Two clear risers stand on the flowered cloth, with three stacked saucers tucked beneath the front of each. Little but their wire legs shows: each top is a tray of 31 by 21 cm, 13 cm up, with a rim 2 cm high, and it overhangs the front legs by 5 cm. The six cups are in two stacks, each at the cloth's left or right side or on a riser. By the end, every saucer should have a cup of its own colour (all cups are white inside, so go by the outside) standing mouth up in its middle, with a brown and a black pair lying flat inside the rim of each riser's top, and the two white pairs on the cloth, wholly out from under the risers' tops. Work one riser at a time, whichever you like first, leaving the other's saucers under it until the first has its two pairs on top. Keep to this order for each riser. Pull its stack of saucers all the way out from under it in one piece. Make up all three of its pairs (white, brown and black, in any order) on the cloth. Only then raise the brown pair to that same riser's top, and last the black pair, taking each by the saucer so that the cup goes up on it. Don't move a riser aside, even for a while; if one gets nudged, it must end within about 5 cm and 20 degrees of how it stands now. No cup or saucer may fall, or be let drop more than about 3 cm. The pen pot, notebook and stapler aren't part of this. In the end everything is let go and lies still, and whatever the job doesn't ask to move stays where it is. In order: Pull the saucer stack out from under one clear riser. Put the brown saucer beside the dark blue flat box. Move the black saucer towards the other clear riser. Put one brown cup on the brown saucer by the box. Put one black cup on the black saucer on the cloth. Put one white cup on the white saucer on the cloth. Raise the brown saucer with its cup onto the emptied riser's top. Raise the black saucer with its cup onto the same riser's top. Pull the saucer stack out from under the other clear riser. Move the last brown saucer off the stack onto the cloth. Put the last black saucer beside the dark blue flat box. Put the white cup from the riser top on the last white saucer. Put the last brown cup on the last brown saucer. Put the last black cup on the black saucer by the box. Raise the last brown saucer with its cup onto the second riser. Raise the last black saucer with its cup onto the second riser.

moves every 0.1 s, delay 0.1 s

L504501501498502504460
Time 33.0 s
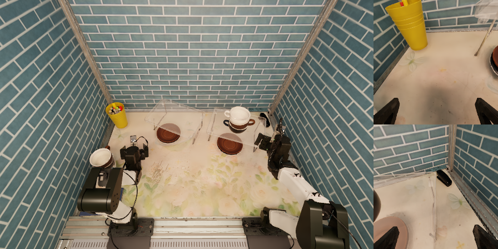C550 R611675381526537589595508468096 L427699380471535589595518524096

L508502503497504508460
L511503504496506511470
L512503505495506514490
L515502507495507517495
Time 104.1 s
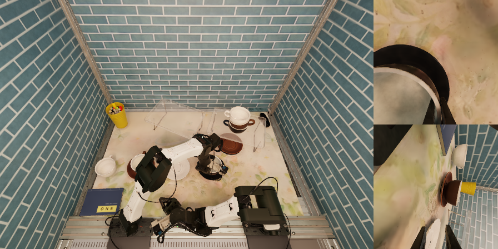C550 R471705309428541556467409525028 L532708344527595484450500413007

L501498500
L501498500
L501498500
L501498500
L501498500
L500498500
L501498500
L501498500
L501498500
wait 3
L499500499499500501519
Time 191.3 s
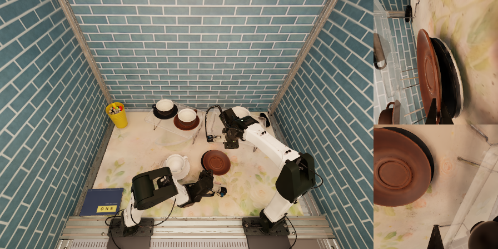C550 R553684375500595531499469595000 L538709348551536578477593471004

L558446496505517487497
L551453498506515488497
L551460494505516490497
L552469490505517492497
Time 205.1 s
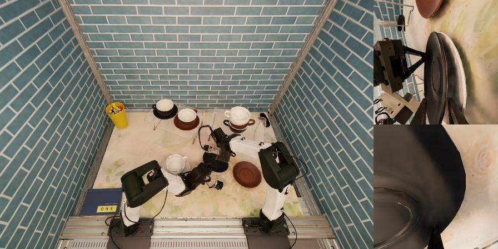C550 R555718375512596527532471590000 L536708354557548567471588462021

R490472513507500504500 L494517492497500504479
R491474511506499504500 L496512494498500502487
R492478509506499504500 L501504499
R492478509506499504500 L500505498
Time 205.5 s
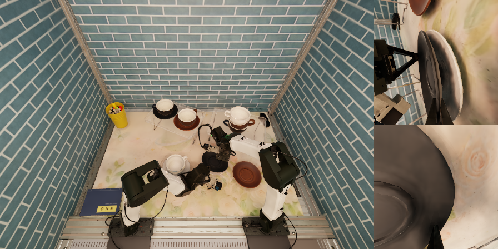C550 R554717375512596527532470590000 L534711353555551566469586460003

R492478509506500504500 L500505498
R493464506505500503500 L500505498
R495450503504500503500 L500506498
R501454489503500502500 L504491501502500498498
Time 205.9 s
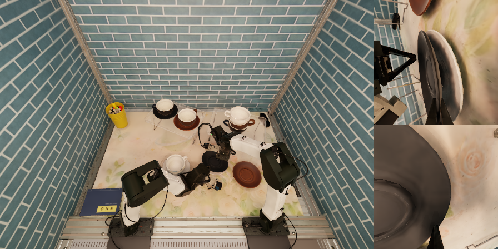C550 R554713376511595528532470590000 L534711353556550566469586460003

R508468474 L509476505504500494498
R513485460498501499500 L513463508507499490498
R510497465496501499500 L514461508507499490498
R509495465497501499500 L512461507511500487498
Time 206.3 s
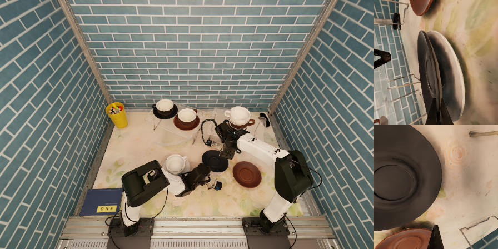C550 R556702370510595531532468589000 L534711353556550566470587460003

R511491465498501500500 L510462506515500485498
R511487462 L508461506518499483498
R506475479499502505528 L505466507519498483498
R500468497498504509528 L503469508518496484498
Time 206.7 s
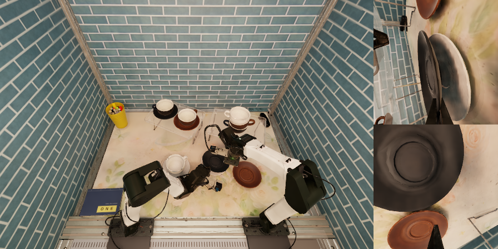C550 R560699360510595529532469590005 L534710352559543568474590465003

R497463510497506512519 L501469509517495484498
R496462514498506513500 L494463505514491486498
R495469510497506511500 L489458501512488487497
R495478505494505510500 L484456497509485489497
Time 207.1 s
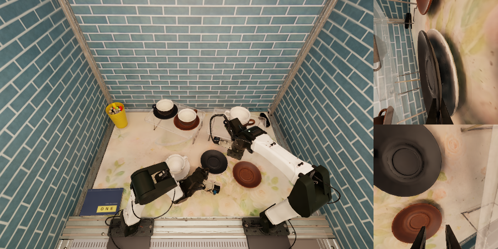C550 R560684365500595531540471587028 L531713351557537574477593471003

R495480504494505509500 L481452496507483488498
R496475509496507511500 L480450489507484488498
R496469513497508513500 L478455481505485490498
R495467515498509514500 L477465475504487493497
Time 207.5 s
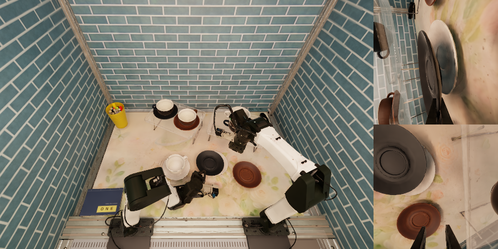C550 R560675368493595529548478585028 L525707344550533580482594472003

R495466515498508515500 L476469472503488495497
R495466513498508515500 L474470473503487495498
R495468512498507514500 L475471477503487496498
R495467513499506514500 L474470486503487496498
